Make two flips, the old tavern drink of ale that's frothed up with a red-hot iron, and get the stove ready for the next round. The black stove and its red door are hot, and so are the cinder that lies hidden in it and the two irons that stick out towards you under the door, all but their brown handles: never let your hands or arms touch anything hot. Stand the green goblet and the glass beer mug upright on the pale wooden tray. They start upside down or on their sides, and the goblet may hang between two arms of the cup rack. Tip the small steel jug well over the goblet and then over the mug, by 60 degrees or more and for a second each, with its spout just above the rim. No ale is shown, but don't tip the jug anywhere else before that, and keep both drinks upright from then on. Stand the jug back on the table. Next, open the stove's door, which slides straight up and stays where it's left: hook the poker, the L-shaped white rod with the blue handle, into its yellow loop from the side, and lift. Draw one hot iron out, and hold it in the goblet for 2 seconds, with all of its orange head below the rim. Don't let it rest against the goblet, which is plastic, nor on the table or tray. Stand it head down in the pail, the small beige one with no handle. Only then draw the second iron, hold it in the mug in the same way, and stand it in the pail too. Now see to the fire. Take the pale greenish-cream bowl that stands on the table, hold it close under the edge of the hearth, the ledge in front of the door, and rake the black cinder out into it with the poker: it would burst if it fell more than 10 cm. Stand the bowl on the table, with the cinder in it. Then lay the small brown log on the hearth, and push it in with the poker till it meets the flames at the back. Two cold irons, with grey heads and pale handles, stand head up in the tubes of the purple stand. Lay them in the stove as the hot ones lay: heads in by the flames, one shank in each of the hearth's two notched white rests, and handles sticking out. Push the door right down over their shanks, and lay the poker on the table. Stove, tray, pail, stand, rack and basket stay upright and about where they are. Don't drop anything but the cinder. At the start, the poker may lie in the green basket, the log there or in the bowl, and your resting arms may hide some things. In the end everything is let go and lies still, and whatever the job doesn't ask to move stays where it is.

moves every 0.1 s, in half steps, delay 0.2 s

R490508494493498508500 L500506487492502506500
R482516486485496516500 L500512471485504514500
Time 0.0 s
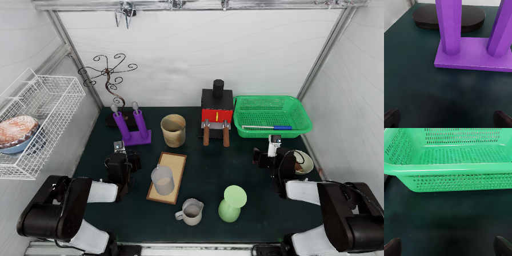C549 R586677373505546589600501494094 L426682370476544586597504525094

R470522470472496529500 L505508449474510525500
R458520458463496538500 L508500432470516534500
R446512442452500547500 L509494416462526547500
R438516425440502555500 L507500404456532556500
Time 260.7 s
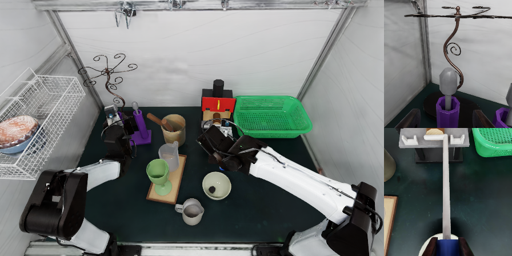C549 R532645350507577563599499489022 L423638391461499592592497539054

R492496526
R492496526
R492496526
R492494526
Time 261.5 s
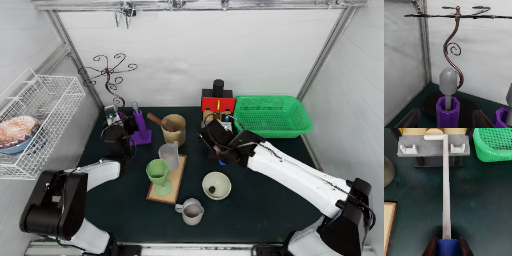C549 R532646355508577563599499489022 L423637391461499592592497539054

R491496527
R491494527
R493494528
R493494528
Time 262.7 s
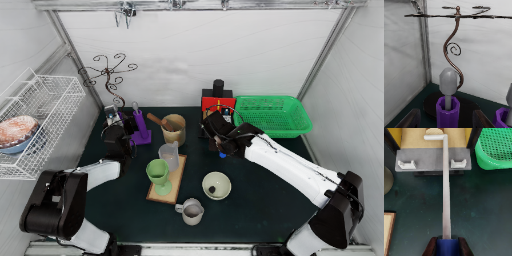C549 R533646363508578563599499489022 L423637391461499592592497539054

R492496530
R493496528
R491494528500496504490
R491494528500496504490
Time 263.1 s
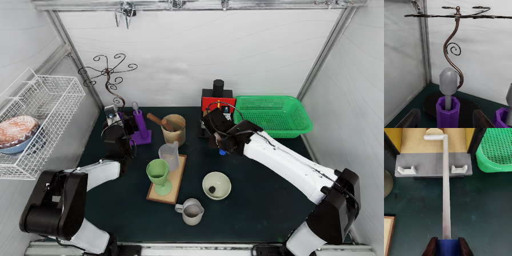C549 R533646366508578562599499489022 L423637391461499592592497539054

R491494528500496504490
R493496523
R493496517
R492496515
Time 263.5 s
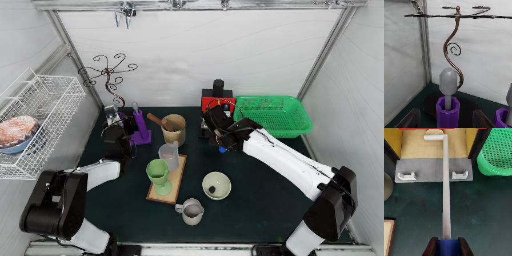C549 R533646368508578562599499489022 L423637391461499592592497539054

R492496515
R492496515
R492496515
R493496512
R500500500500500500490
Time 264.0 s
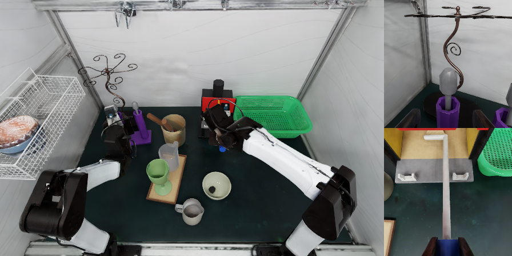C549 R533645368507578562600499490022 L423637391461499592592497539054

R500500500
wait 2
R503490492 L499500516498504501500
R505478482 L495502531498506501500
R507470468 L485504552
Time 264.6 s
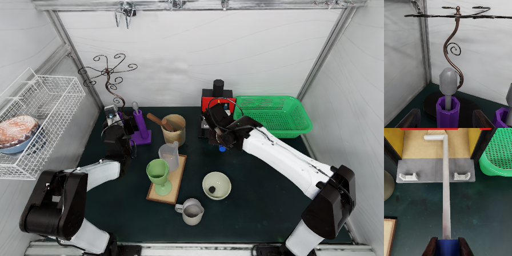C549 R533646368506579561600499491022 L423637391461499592592497539054

R512462456503504501490 L478518566494504501500
R515462429 L482526560492502502500
R513462405502506499490 L487526548492502502500
R515472387501508497490 L495522531494502501500
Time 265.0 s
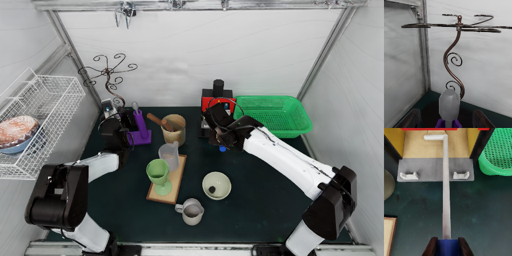C549 R532643366505578562600500491022 L419634400461497592592496539054

R518484380498510496490 L494520525
R524494387497508495490 L497524517
R527492399499508494490 L499526512
R540480426509510496490 L502528508
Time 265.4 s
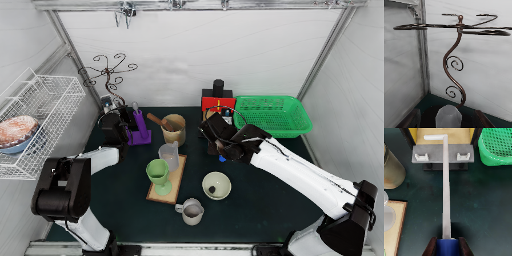C549 R530638350503578563600503493022 L417633403460497592592496540054

R553470448517514499490 L503526507
R579472460515508499490 L503526507
R596478463511502499490 L503526507
R628486470504494498490 L503522507
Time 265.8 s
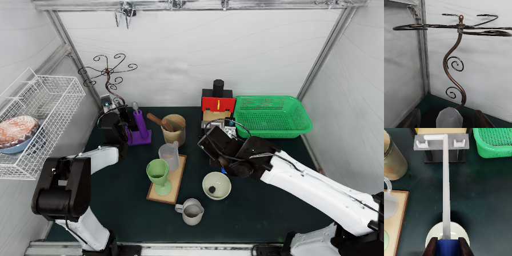C549 R533635341502575567599505491022 L417634403461497592592496539054

R648492481497490495490 L502514504
R656502483497488493490 L501504502
R644508482496486491490
R626516482496486491490
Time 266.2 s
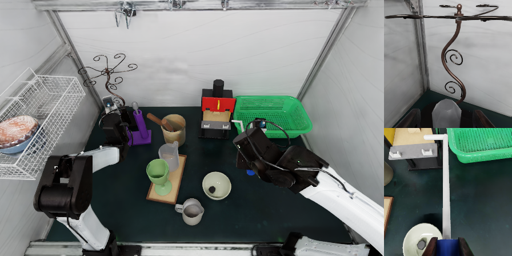C549 R558631339503572569599507488022 L418637404461500592592497539054

R610516485498488492490
R597516485503490492490
R593514487506494493490
R583512487506498495490
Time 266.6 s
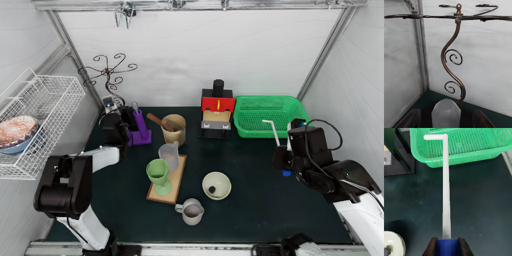C549 R583632338510572569598504481022 L418637404462500592592497538054

R573508490508500494490
R545510492505498497490
R527510492502498499490
R505508496
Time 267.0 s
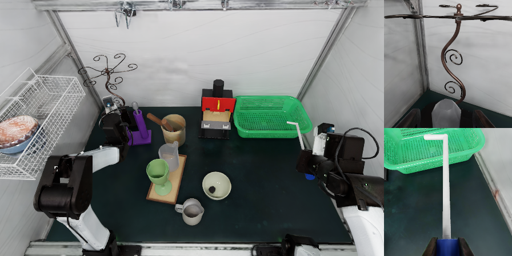C549 R600633335520569570596501472022 L418637404461500592592497539054

R492508497501494502490
R488508497501494502490
R489508496
R489510496
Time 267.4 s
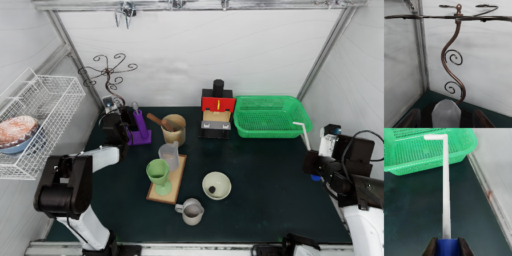C549 R602632335520569570596500472022 L418637404461500592592497539054

R489510496
R491508495
R492502497
R496500500
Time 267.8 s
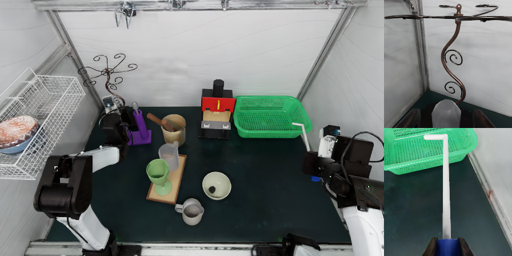C549 R602634335520569570596500472022 L418637404461500592592497539054

R496500500
hold
hold
hold
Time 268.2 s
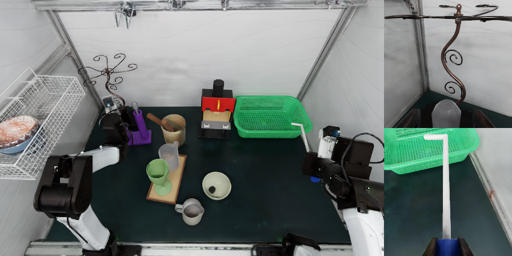C549 R601633335519569570596501473022 L418637404461500592592497539054

hold
hold
L500500500502500499460
L500500500502500499460
L500500500502500499466
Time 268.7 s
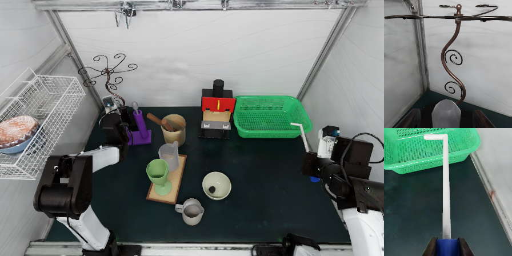C549 R601633335519569570596501474022 L418637404461500592592498539035

L499500498502500499476
L500500500502500499476
L499500498502500499476
L500490500498500501490
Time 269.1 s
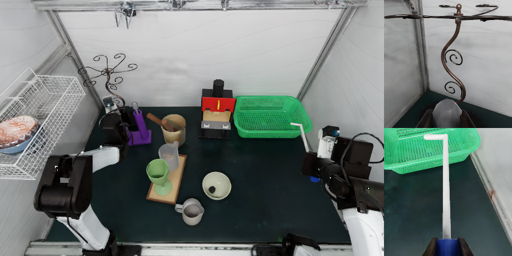C549 R601633335519569570596501474022 L418637404461500592592497539025

L500482500496500500490
L499460498
L501440497
L500420491
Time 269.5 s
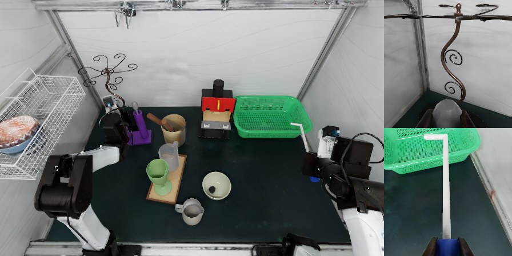C549 R601633335519569570596501474022 L418637405461501592592498539025

L499404489
L500400487
L501404488
L501408488
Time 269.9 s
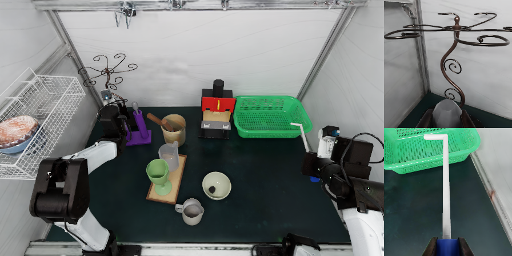C549 R601633335519569570596501474022 L418628406461502592592499539025

L500406487
L501402484
L500398482506500499490
L500396482506500499490
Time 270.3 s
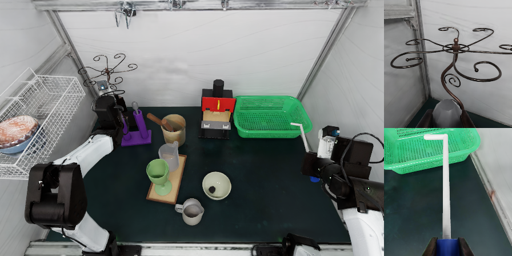C549 R601633335519569570596501474022 L418619406461504592592499539025

L500390482507500501490
L502374481512500501490
L500362478517500503490
L500362476517498503490
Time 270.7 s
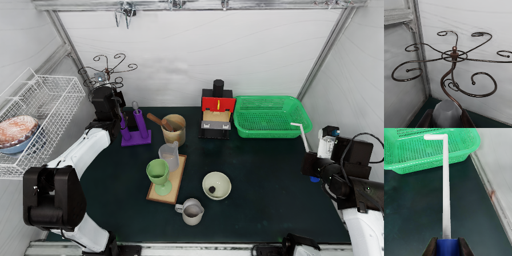C549 R601633335519569570596501474022 L418613407462509592592500538025

L500362476517500503490
L501360473516500506490
L502376472512500507490
L502406468503500512490
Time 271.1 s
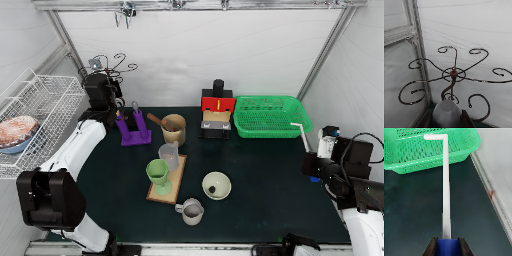C549 R601633335519569570596501474022 L418599408462506592592501538025

L503430465496502515490
L505452464489502519490
L506466462485502520490
L511474457480506523490
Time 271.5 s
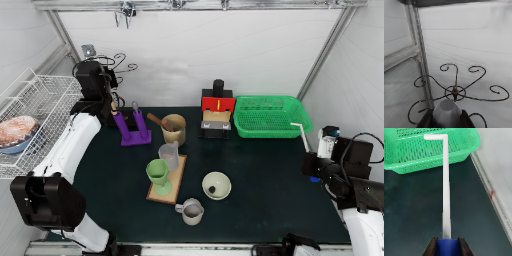C549 R601633335519569570596501474022 L418591406462505592592506538025

L513478454474508525490
L520492444466512525490
L523506436458514524490
L527544425449516513490
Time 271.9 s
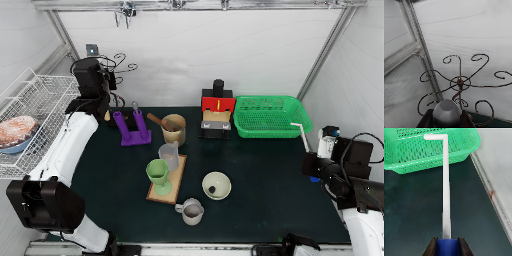C549 R601633335519569570596501474022 L418593403463514592592521534025

L530578419441518502490
L536604417437520497490
L537616416434520496490
L537624414432522497490
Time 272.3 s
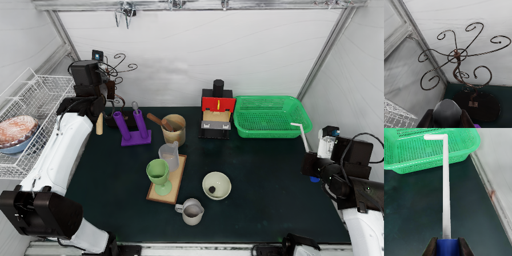C549 R601633335519569570596501474022 L421604395468538587593532520025

L536634412430522498490
L535636410431524495490
L534634409433524494490
L535634410434524492490
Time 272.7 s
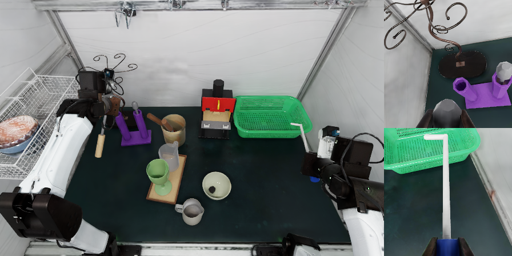C549 R601633335519569570596501474022 L425624386477565573594533501025

L536636412433522490490
L537640414432522488490
L537646416432520488490
L540648417432522488490
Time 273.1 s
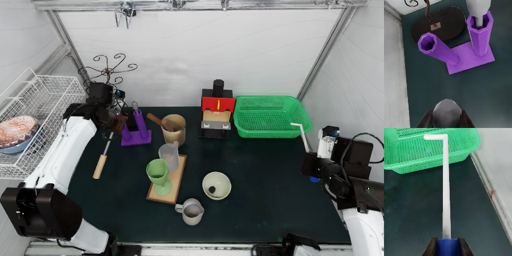C549 R601633335519569570596501474022 L430643375487584552595526482025

L542644420434522487490
L545638436441524488490
L546634452447528490490
L547620464456528492490
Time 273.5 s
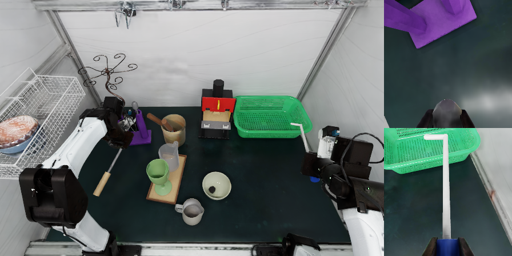C549 R601633335519569570596501474022 L434666367495597525594513468025

L544606472463526493490
L534582477473520495490
L523566478481516498490
L514546473484510499490
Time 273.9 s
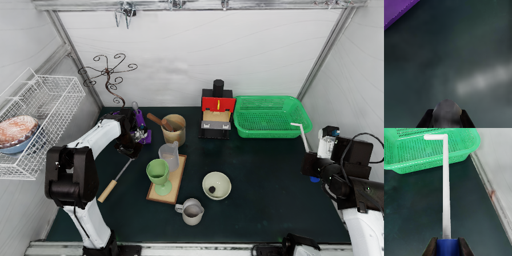C549 R601633335519569570596501474022 L440684366500600508590503456025

L508534465485506501490
L508520465487504500490
L508512465487504500490
L508508465487504500490
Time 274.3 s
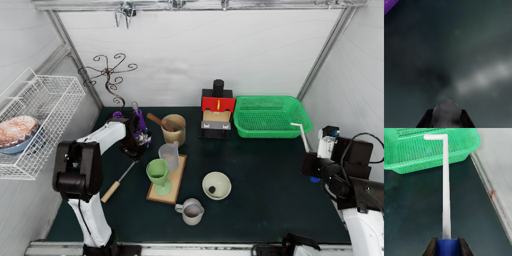C549 R601633335519569570596501474022 L440690366501600506589502454025

L508506465487504500490
L508506465487504500490
L507506463485504501490
L506506466487502500490
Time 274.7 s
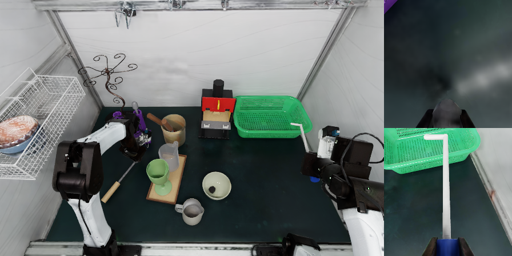C549 R601633335519569570596501474022 L440690366501600506588502453025

L502504472489502501490
L500502482494500501490
L500498491
hold
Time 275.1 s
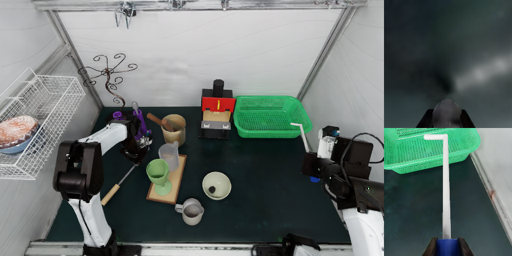C549 R601633335519569570596501474022 L441691362501600501588500452025

hold
L499496503
L499496503
L499496503
L499496503
L499496503
L499496503
L499496503
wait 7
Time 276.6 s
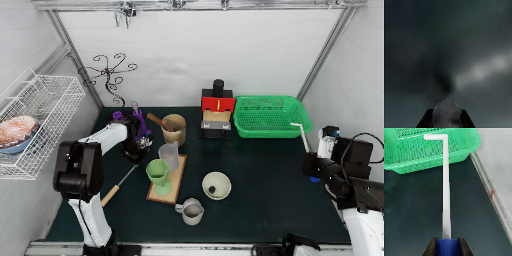C549 R601633335519569570596501474022 L441691362500600500588500452025

hold
L498516505
L498532510502498499490
L498536505
L498538501497500499490
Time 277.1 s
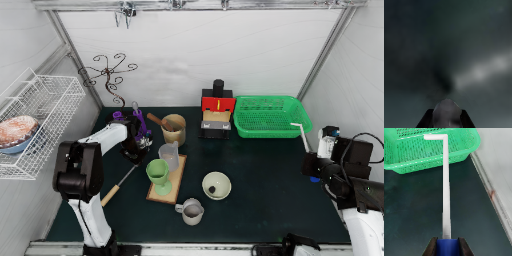C549 R601633335519569570596501474022 L441692362501600501588500452025

L500532500
L501526502
L500524500
L499524498
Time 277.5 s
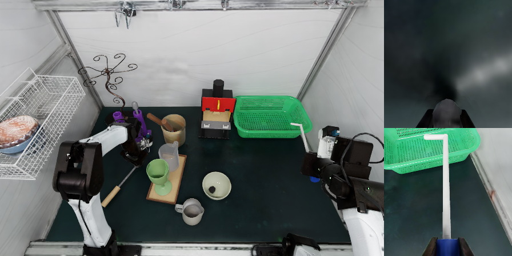C549 R601633335519569570596501474022 L441693362501600503588501452025

L500524496494500501530
L501520497496500500530
L502514499497500499524
L500506500
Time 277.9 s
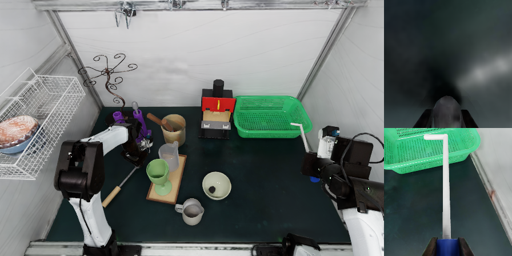C549 R601633335519569570596501474022 L441696362500600501588500452053

hold
hold
hold
hold
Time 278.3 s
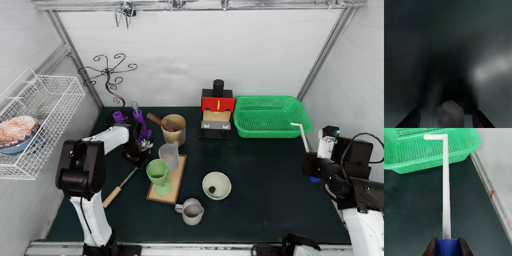C549 R601633335519569570596501474022 L441696362500600501588500452054

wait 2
L501486493496500502500
L498470487494500501500
L500442491495500498500
L502414499500502496500
L508412507513508485500
L509420505522514476500
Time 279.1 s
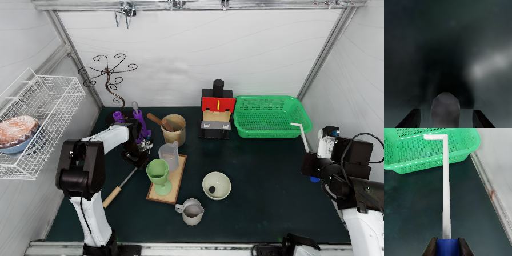C549 R601633335519569570596501474022 L442693361501600497588498452054

L500434487537524460500
L492452473547530449500
L482464458563534446500
L477462462582534443500
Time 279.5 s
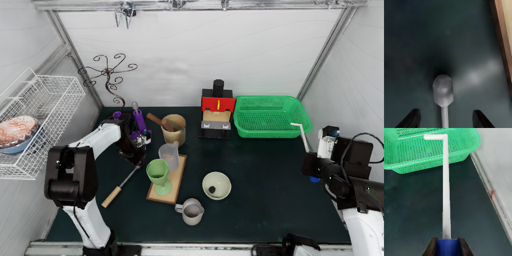C549 R601633335519569570596501474022 L441685357517598506584489446054

L477458456592532447500
L473452453599530453500
L468452447591520463500
L464454438580510473500
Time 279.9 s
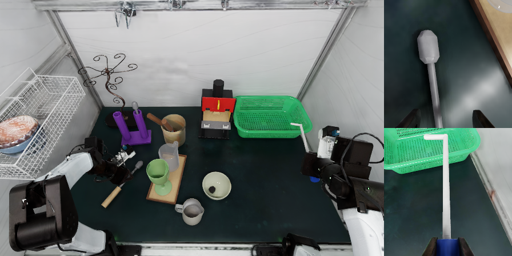C549 R601633335519569570596501474022 L433685341544583533577484438054

L457470434566498484500
L454486427551488491500
L459504433535486499500
L464516444526484503500
